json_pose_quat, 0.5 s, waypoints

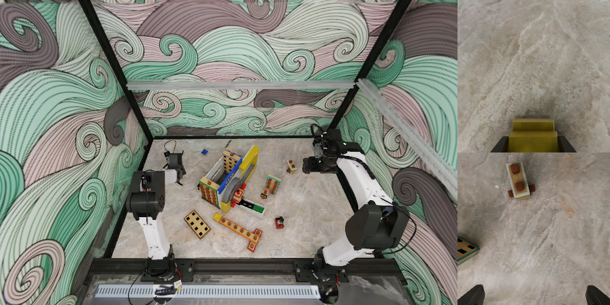R 362 -323 192, 34 0 -94, 0 -100 0, 85. L 473 373 24, 59 36 -72, 51 -86 -1, 39. Camera -116 52 876, 65 1 -76, 0 -100 -1
{"right": {"position": [0.362, -0.323, 0.192], "rotation": [0.002, 0.985, 0.000, 0.171], "gripper": 0.085}, "left": {"position": [0.473, 0.373, 0.024], "rotation": [0.104, -0.895, -0.241, -0.360], "gripper": 0.039}}

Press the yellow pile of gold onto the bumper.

{"right": {"position": [0.362, -0.323, 0.191]}, "left": {"position": [0.463, 0.241, 0.179], "rotation": [0.025, -0.892, -0.126, -0.434], "gripper": 0.000}}
